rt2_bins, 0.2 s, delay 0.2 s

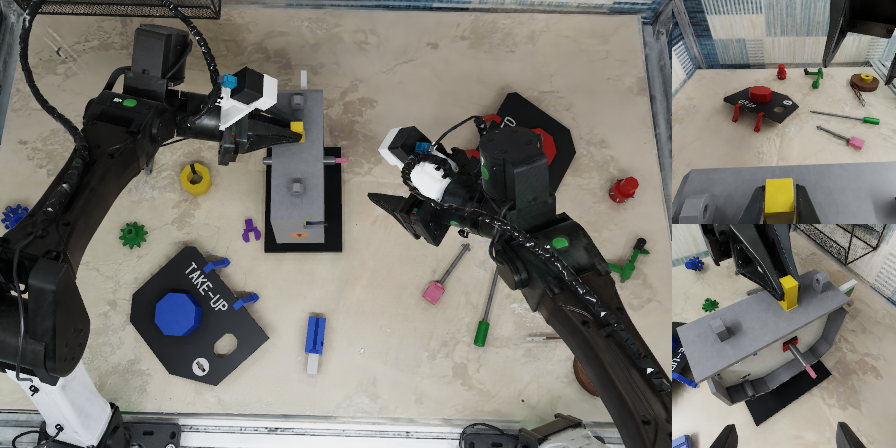R 329 -77 254, 45 73 -52, 86 -50 3, 57. L 404 54 234, 2 -96 -28, -100 -1 -2, 15. Camera 33 -11 1002, 30 0 -95, 3 -100 1

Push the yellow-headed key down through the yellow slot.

0 128 128 128 128 128 128 98 128 128 128 128 128 128 218
